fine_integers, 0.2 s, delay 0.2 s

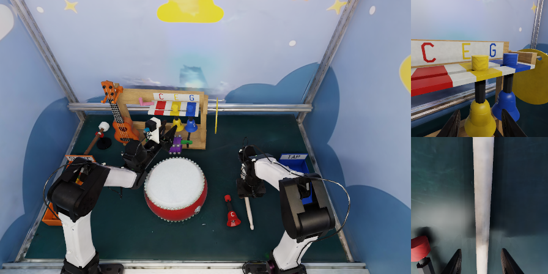R 280 -237 31, 3 1 -100, 5 -100 -1, 45. L 481 72 224, 84 -52 18, -52 -85 -1, 48. Camera -130 -60 893, 64 -1 -77, 0 -100 1
28037,-23670,3057,-31303,-788,-445,4504,48077,7215,22353,17126,-4917,20594,4778

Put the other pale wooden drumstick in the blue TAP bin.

27695,-23801,1425,-31387,-786,76,4500,48076,7213,22327,17131,-4919,20590,4816
